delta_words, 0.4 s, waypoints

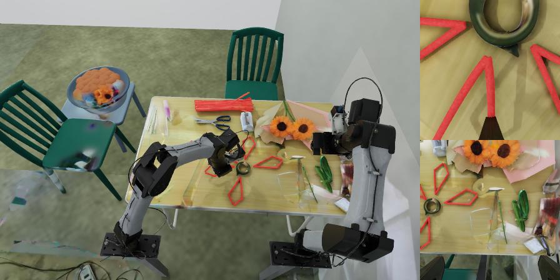R 378 668 438, 1 89 46, 100 0 -4, 92. L 47 944 493, 18 98 6, 45 -2 -89, 2. Camera 985, 0 82 57, 100 1 0

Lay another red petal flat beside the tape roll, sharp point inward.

R right 0 tipaway 0 L left 2 down 14 near 5 ccw 3 tipleft 1 close 2
